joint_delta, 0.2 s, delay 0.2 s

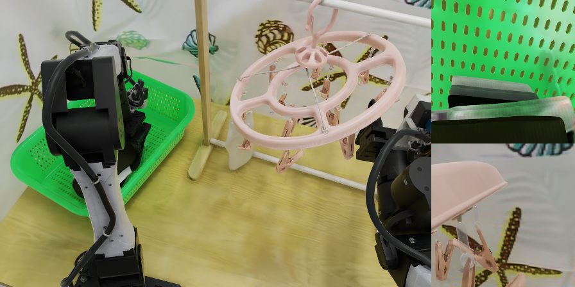R joints 19 44 20 33 14 4, 308 -163 297, 98 10 17, 12 -99 -10, 55. L joints 22 105 75 -62 1 28, 301 352 56, -3 -1 -100, -11 -99 1, 78. Camera -222 12 780, 62 14 -77, 24 -97 1

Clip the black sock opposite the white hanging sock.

R490546539525489508501 L500500500500500500489
